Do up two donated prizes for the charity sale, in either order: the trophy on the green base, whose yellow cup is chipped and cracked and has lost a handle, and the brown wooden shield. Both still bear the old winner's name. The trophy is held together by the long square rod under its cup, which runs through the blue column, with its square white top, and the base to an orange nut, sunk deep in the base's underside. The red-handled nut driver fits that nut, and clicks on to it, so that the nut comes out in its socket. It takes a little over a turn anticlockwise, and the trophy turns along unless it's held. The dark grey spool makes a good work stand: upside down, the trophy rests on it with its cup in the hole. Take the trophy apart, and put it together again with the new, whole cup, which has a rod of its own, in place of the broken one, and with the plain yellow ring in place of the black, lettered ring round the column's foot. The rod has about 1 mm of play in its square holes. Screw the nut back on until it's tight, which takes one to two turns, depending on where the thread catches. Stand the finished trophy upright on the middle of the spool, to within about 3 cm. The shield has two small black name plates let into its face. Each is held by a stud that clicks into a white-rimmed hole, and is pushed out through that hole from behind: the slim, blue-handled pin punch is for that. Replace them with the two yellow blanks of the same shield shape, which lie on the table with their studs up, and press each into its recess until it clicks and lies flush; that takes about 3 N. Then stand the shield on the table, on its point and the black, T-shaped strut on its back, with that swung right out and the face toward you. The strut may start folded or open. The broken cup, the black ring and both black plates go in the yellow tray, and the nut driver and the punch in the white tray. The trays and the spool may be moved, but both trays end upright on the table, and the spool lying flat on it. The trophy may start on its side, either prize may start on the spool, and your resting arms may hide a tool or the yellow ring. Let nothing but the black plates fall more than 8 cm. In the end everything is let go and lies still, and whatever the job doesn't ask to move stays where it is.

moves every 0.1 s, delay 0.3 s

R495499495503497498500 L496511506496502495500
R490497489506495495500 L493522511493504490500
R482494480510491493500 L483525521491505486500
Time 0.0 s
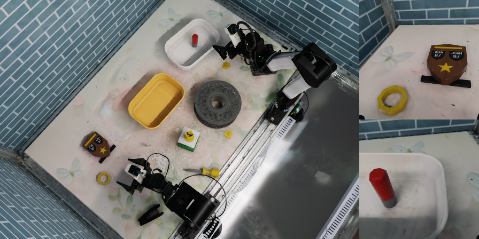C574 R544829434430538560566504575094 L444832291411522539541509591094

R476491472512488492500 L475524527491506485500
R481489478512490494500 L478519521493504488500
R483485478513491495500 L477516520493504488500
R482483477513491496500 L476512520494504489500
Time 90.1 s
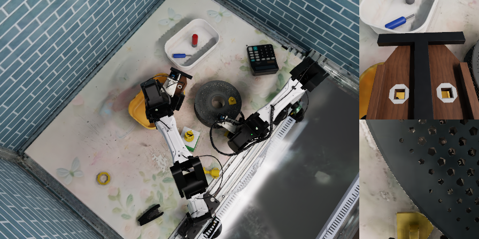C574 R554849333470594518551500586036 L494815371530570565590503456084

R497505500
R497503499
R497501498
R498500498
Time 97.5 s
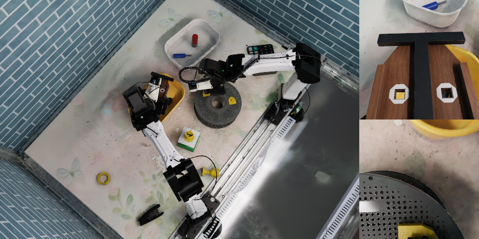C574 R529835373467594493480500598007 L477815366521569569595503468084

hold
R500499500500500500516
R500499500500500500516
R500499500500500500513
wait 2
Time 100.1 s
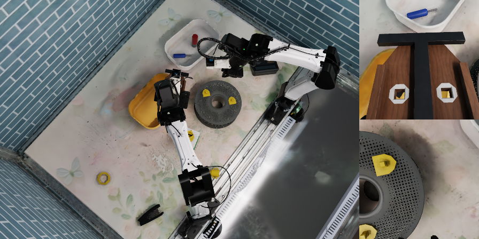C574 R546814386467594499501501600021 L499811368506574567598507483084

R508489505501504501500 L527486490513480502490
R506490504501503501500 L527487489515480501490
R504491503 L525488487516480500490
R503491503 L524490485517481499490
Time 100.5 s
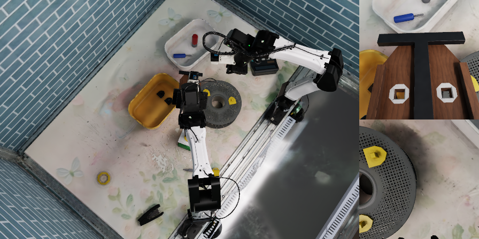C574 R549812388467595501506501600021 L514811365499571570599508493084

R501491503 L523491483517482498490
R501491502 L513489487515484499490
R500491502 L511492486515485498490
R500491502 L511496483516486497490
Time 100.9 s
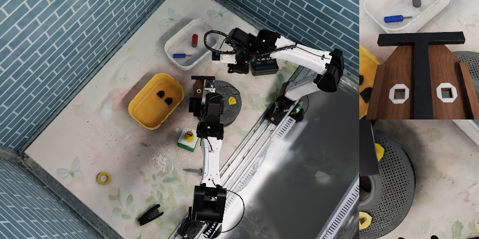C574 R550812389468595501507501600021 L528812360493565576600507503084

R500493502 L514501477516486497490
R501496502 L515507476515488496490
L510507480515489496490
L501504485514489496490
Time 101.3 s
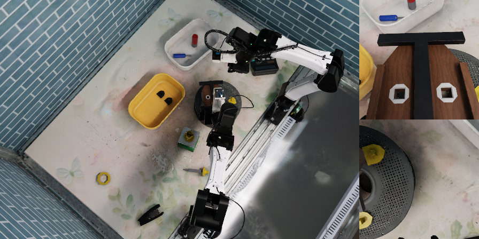C574 R550810389466594502507501600021 L536815353490559580600504509084

L495503489512489497490
L492501493511490498490
L492502493509492499490
L491500495508493500490
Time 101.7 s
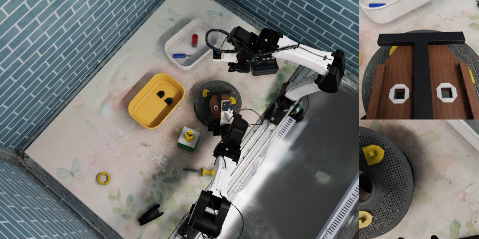C574 R551809389466594502507501600021 L542822347491555583599500511084

L490501496506493501490
L490502497506493501490
L490504496505493502490
L490507495504493502490
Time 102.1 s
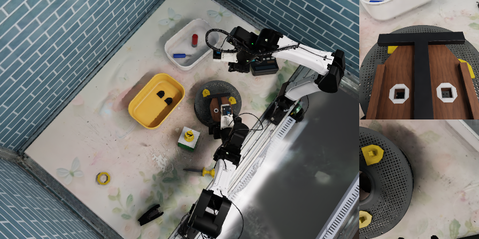C574 R551809389466594502507500600021 L543824346490553584599498512084

L490509496503494503490
L490508497503494503490
L490510497503494503490
L489510496503494503490
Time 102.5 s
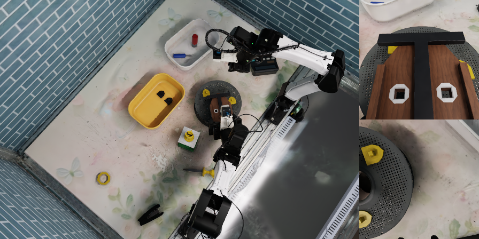C574 R551809389466594502507500600021 L543824346490552585599497513084

L489509496502494503490
L489507496502494503490
L490504497502494503490
L490504497503494503490
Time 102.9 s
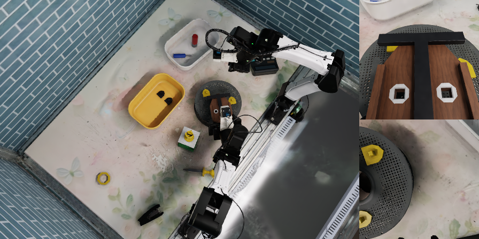C574 R551809389466594502507500600021 L543826346490551585599497513084

L490504497502494503490
L490504497502494503490
L491504497502494503490
L493502498502495502490
L495500499501497501490
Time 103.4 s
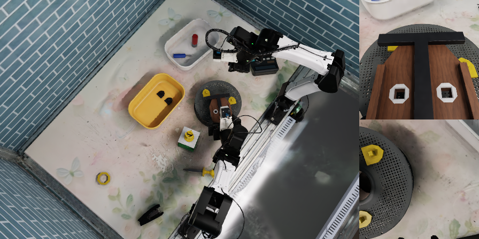C574 R551809389466594502507500600021 L542827346489551586599498514084

L497498500
hold
hold
hold
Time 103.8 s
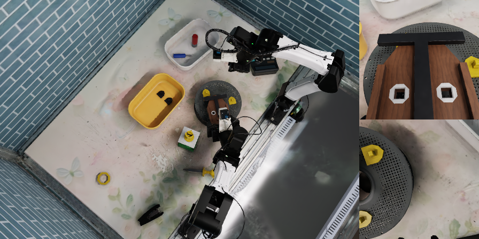C574 R551809389466594502507500600021 L540827345485549586598500518084

hold
L504497506
L509495513
L517490524
L524484533501500499490
L521485527
L519492523
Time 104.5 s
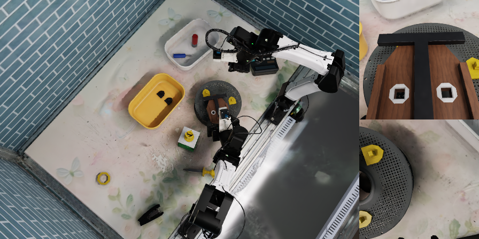C574 R551809389466594502507500600021 L541827347484550585598500518084

L516500519
L514504517
L513506513
L509507510
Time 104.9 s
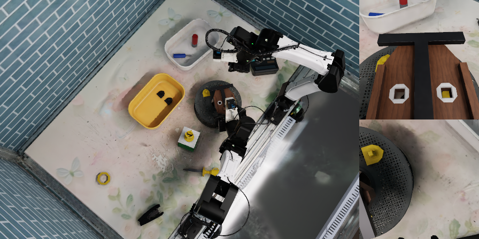C574 R551809389466594502507500600021 L548824356485548586598498518084

L507506509
L506504508
L506500507
L506496507503500498490
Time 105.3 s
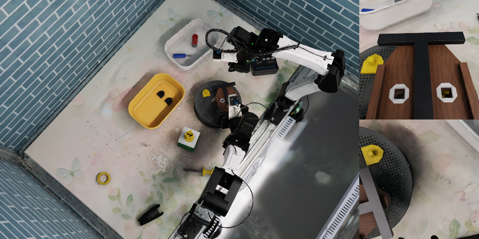C574 R551809389466594502507500600021 L550828358484550585598500518084

L505499506503500499490
L504502505
L504503504
L503504503
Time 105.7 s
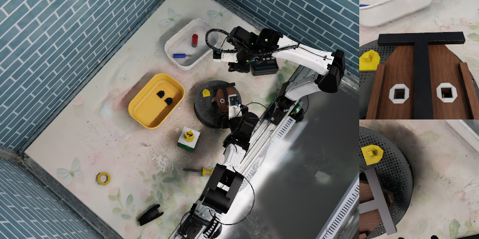C574 R551809389466594502507500600021 L550830359484550585598499519084

L503505502
L503505502
L502505501
L502504500
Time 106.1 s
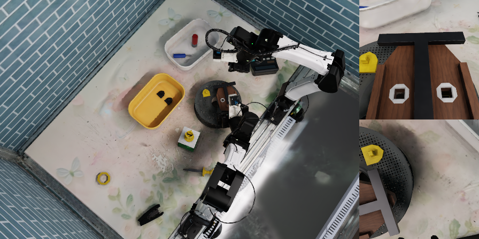C574 R551809389466594502507500600021 L551830360484549586598498519084

L502504500
L502504500
L502504500
L501504499
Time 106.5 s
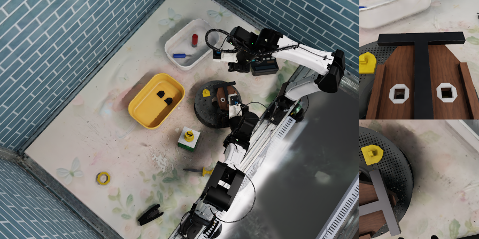C574 R551809389466594502507500600021 L551830360484548586598498519084

L501502500
hold
hold
hold
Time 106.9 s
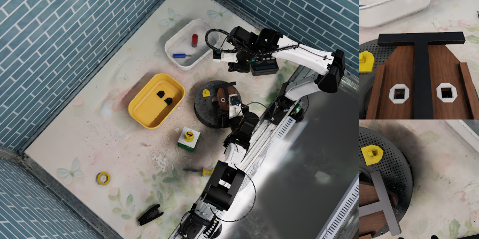C574 R551809389466594502507500600022 L551831360484549586598499519084

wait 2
L500501500
L499502500
L499503500
L499504500
L499504499
L499505499
L499508499
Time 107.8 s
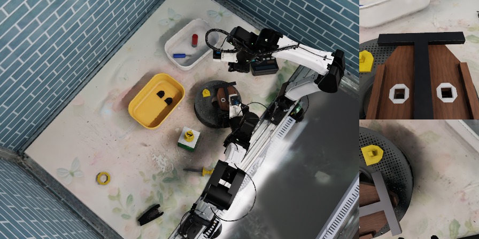C574 R551809389466594502507500600022 L551832360484548586598498519084

L499510499
L498512498498500500490
L498511497
L498511495496501501490
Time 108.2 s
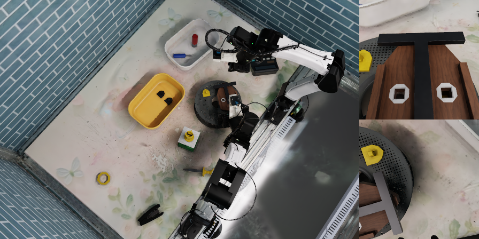C574 R551809389466594502507500600022 L552833361485548586598498519084

L497515493494501502490
L497516492493502502490
L497519491492502503490
L496521489491502503490
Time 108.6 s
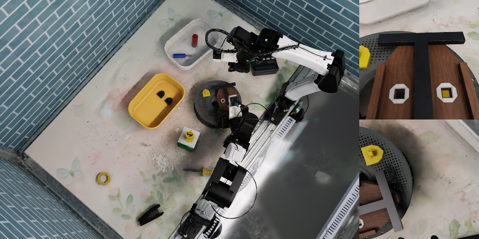C574 R551809389466594502507500600022 L551834360484548586598499519084

L496524488489502504490
L496525488489502504490
L496526487488502504490
L495528486487503505490
L495528486487503505490
L495528486487503505490
L496526486488503504490
L497524487489503504490
L498524487489503504490
L498524487489503504490
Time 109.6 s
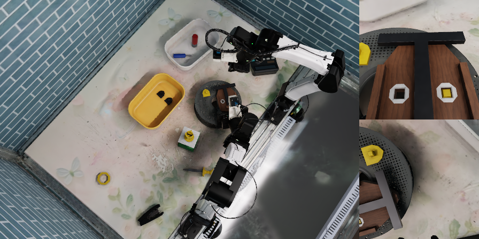C574 R551809389466594502507500600022 L551835360484550585598500519084

L497523487490502504490
L497523487490502504490
L498521488490502503490
L497521488491502503490
L497504496494501503490
L498487503497499502490
L499476508
L500465512499499501490
L501461514502499499490
L501457515506499498490
L502457515509499496490
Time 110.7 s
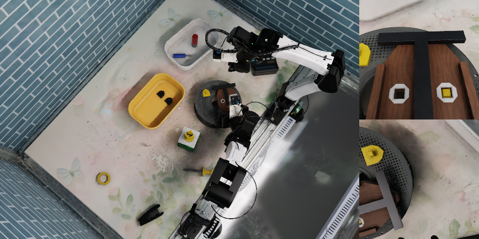C574 R551809389466594502507500600022 L551834360483554582598504518084

L502456516510499495490
L502456516511499495490
L503456516512499495490
L503455516513498494490
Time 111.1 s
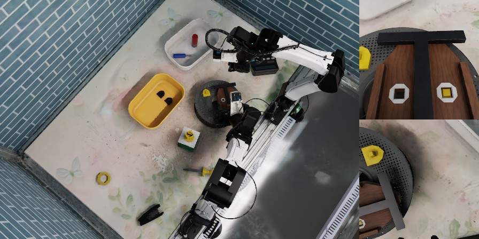C574 R551809389466594502507500600022 L551833361482558580598506517084

L503454516513498494490
L503453517513498494490
L504453517513499494490
L500452519513499494490
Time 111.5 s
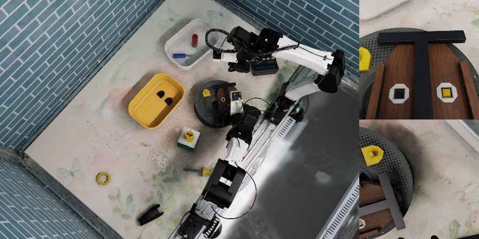C574 R551809389466594502507500600022 L551833361482558579598507517084

L497450521513500494490
L484447526514500493490
L472444529515500494490
L461445531516498494490
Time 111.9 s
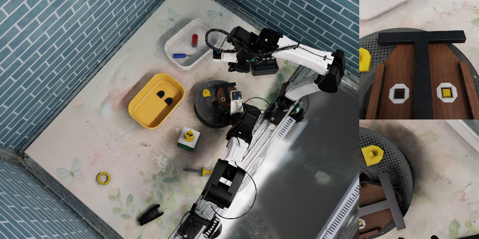C574 R551809389466594502507500600022 L551833361483559579599507515084

L458445530518496495490
L471445526519497496490
L482453522520497496490
L488460520521497496490
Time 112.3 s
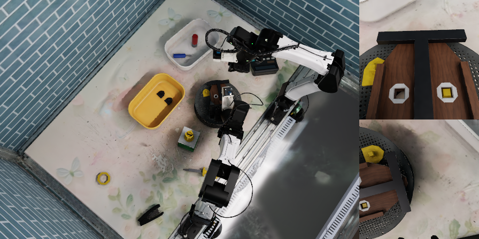C574 R551809389466594502507500600022 L540833365485562577599505515084

L491465519520497496490
L492469519519496497490
L493469518517496498490
L493473518516495498490
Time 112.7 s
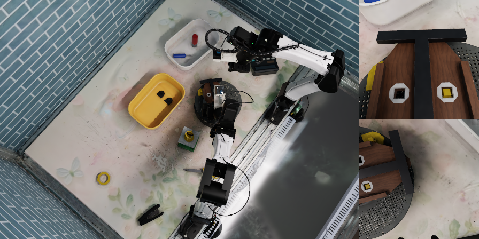C574 R551809389466594502507500600022 L536833366486560578599504514084

L493475518515495498490
L494478517514495498490
L493480515513495498490
L493480514512495498490
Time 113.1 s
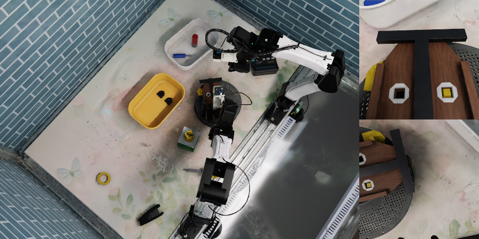C574 R551809389466594502507500600022 L536834367487557581599503514084

L493483512511495498490
L494485512510495498490
L493486511509495498490
L493486510509495498490
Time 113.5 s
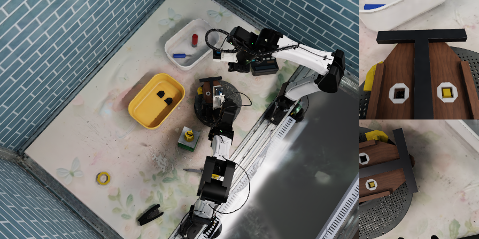C574 R551809389466594502507500600022 L536834368487555582599503514084

L494485509508495498490
L494485509508495498490
L494485509507496498490
L493485509507496498490
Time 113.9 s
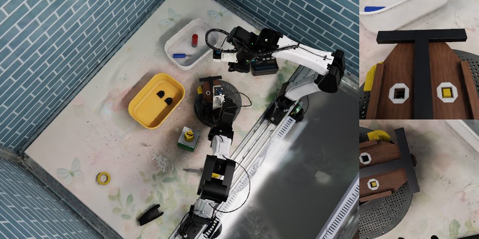C574 R551809389466594502507500600022 L536835369487553584599502514084

L494485508507496498490
L494486508507496498490
L495486507506496499490
L496486506505497499490
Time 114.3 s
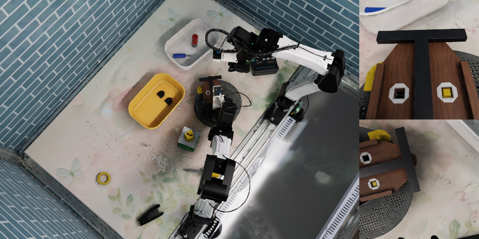C574 R551809389466594502507500600022 L536835369487553584599502515084

L498487505505498499490
L500487505505499500490
L502487505505500500490
L502488505504500500490
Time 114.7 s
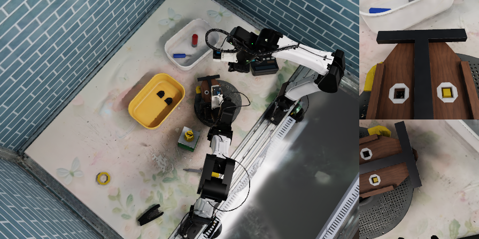C574 R551809389466594502507500600022 L534834369485552584598501517084

L503489504504501500490
L503490504503501500490
L503491503
L503493502
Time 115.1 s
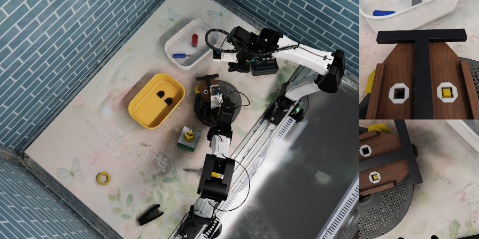C574 R551809389466594502507500600022 L534834370483551585598501519084

L503493502
L502494502
L501494502
L501494502
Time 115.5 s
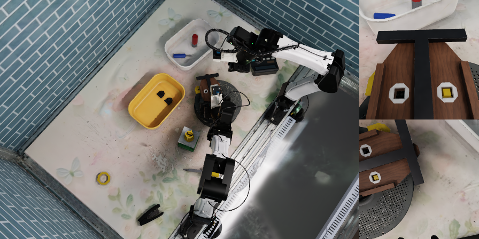C574 R551809389466594502507500600022 L534833370484550585598500519084

L501495501
L501496501
L500497500
L500497500
L500492498499499500490
L500487495497498501490
L513478490498498500490
L527473484
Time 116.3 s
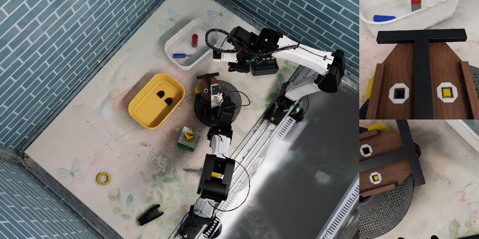C574 R551809389466594502507500600022 L534832371484549586598500519084

L536482479498499499490
L534492479498499499490
L521504481496497499490
L511514484495497500490
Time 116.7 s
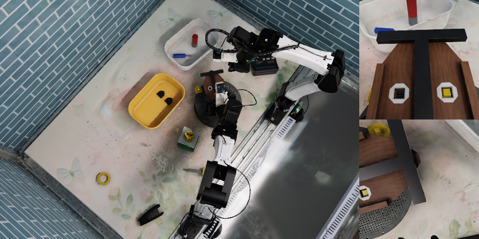C574 R551809389466594502507500600022 L542820369485546588599499517084

L507516486495497500490
L506516487496497500490
L503516488496497501490
L501520490495498501490
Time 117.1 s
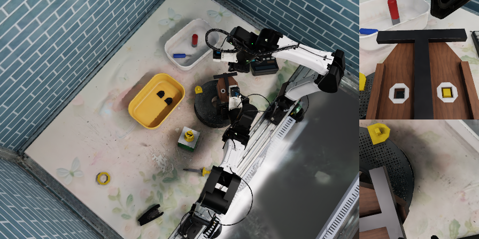C574 R551809389466594502507500600022 L550819365487546588599499516084

L497523491495498501490
L495524492495498501490
L495527492495498502490
L495529492495498502490
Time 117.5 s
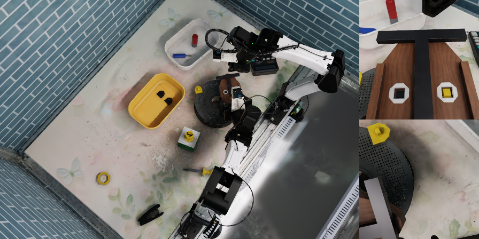C574 R551809389466594502507500600022 L552819364486545588599498516084

L495529492495498502490
L496531493494498502490
L496533493494499502490
L496533493494499502490
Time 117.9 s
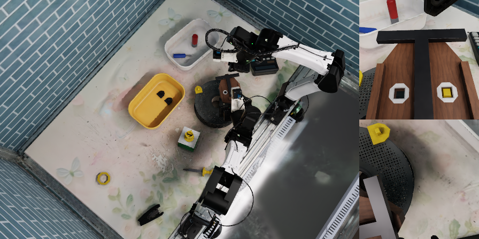C574 R551809389466594502507500600022 L552819364486545588599497517084

L496533493494499502490
L497533493493499502490
L497532493493499502490
L496532493493499502490
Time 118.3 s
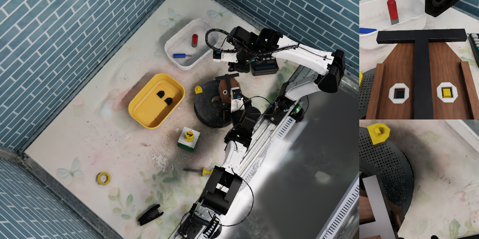C574 R551809389466594502507500600022 L552819364486544589598497517084

L496531493493499502490
L497528493493499502490
L498517495496499502490
L499506497
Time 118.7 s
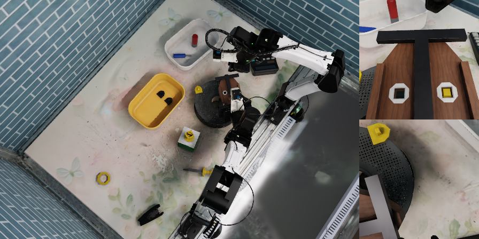C574 R551809389466594502507500600022 L552823364486546588598498517084

L499501498
hold
hold
hold
